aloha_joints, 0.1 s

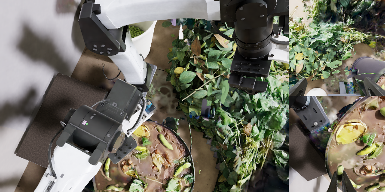R joints 83 89 81 -79 0 23, 32 45 365, 1 5 -100, 87 -50 -2, 10. L joints 14 77 96 -83 6 12, 277 277 494, 45 0 -89, -1 -100 0, 95. Camera 119 20 962, -10 25 -96, 94 35 -1
[0.237, 1.352, 1.680, -1.450, 0.108, 0.213, 1.00, 1.457, 1.550, 1.412, -1.384, 0.000, 0.405, 0.10]

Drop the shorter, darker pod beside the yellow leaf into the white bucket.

[0.237, 1.352, 1.680, -1.450, 0.108, 0.213, 1.00, 1.462, 1.550, 1.446, -1.480, 0.005, 0.410, 0.09]
